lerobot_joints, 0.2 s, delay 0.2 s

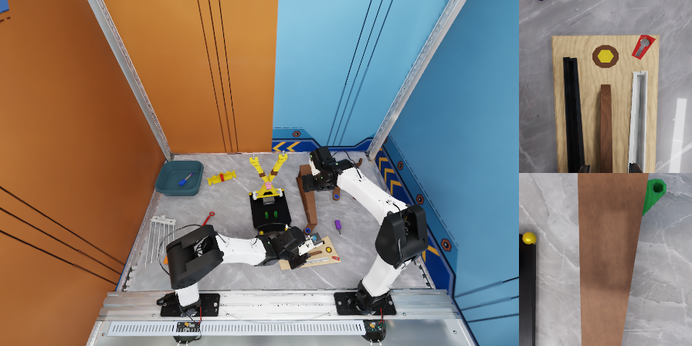R joints 21 100 87 -50 5 14, 406 -168 152, 44 6 -90, 10 -99 -2, 77. L joints -67 102 52 5 6 5, 161 -119 51, 18 -69 -70, -97 -26 0, 23. Camera -129 51 876, 64 1 -76, 0 -100 -1
{"right_j1.pos": 20.6, "right_j2.pos": 100.3, "right_j3.pos": 87.5, "right_j4.pos": -50.2, "right_j5.pos": 5.5, "right_j6.pos": 14.1, "right_grip.pos": 82, "left_j1.pos": -67.2, "left_j2.pos": 101.7, "left_j3.pos": 52.2, "left_j4.pos": 5.4, "left_j5.pos": 5.6, "left_j6.pos": 5.2, "left_grip.pos": 25}

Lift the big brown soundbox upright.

{"right_j1.pos": 21.0, "right_j2.pos": 100.9, "right_j3.pos": 87.5, "right_j4.pos": -52.6, "right_j5.pos": 5.9, "right_j6.pos": 14.4, "right_grip.pos": 80, "left_j1.pos": -67.2, "left_j2.pos": 101.7, "left_j3.pos": 52.2, "left_j4.pos": 5.4, "left_j5.pos": 5.6, "left_j6.pos": 5.2, "left_grip.pos": 25}
